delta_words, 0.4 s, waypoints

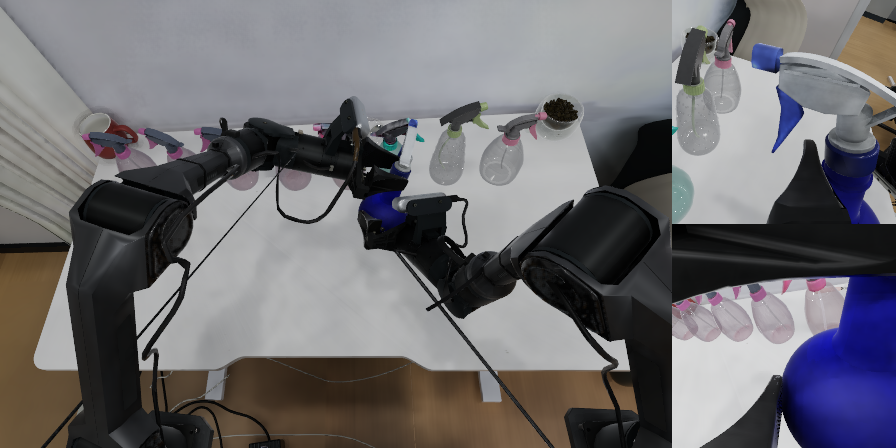R 24 670 370, -47 41 78, 87 40 31, 85. L 42 587 400, 91 41 -2, 11 -29 -95, 48. Camera 850, -8 88 47, 100 10 0

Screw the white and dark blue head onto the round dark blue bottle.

R left 7 down 5 near 1 tipaway 1 tipright 1 close 40 L left 38 up 18 away 3 ccw 1 open 3
